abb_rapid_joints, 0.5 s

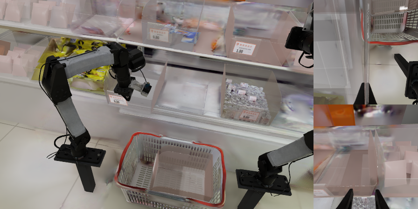R joints 27 68 124 -73 32 10, 235 -381 834, 97 -9 -24, -10 -99 -3, 36. L joints -43 83 83 -82 -1 54, 198 221 495, 12 -9 -99, -98 12 -13, 3. Camera -555 11 1118, 76 8 -64, 14 -99 4
T_ROB_R: MoveAbsJ [27.3,68.1,124.0,-72.5,31.6,10.3], vmax, fine, tool0;
T_ROB_R: g_MoveTo 35.9;
T_ROB_L: MoveAbsJ [-42.7,82.6,82.6,-81.6,-1.1,54.3], vmax, fine, tool0;
T_ROB_L: g_MoveTo 2.9;

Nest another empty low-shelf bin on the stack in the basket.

T_ROB_R: MoveAbsJ [14.4,65.3,119.1,-66.1,16.6,6.5], vmax, fine, tool0;
T_ROB_R: g_MoveTo 35.8;
T_ROB_L: g_MoveTo 0.0;
